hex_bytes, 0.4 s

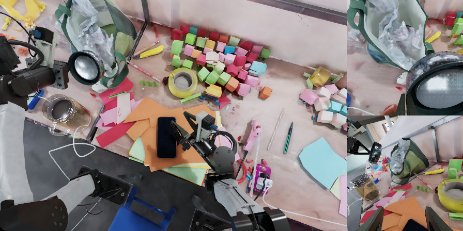R 25 595 157, -64 1 77, 72 35 60, 59. L -319 507 299, 17 70 69, 97 1 -25, 3. Camera 768, 0 96 27, 100 0 0

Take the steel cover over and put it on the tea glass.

800800800800800800591776D15A25538A50A17FFF
